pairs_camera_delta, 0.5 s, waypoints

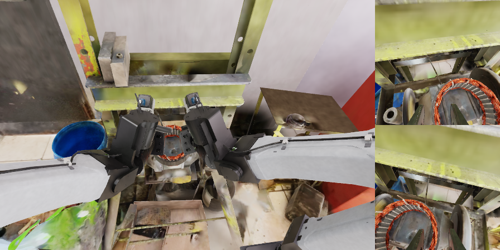R 10 7 595, -28 -30 91, 94 -28 19, 29. L -102 12 583, 7 -34 94, 100 9 -4, 31. Camera 1374, 7 -66 -75

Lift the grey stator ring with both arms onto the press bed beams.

R: position x=+1 y=+4 z=+3 rotation rx=-0.2 ry=+0.8 rz=+0.4 grip=+1 | L: position x=+0 y=+7 z=+0 rotation rx=-0.2 ry=-0.1 rz=+0.1 grip=+1
